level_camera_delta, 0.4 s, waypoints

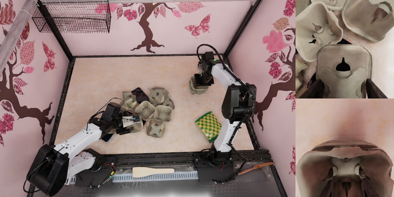R 322 830 565, 1 98 22, 100 -2 4, 41. L -93 857 326, 53 79 32, 19 26 -95, 65. Camera 917, 0 87 49, 100 0 0

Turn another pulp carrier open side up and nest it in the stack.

R491441500501504517499 L501435501491495493496
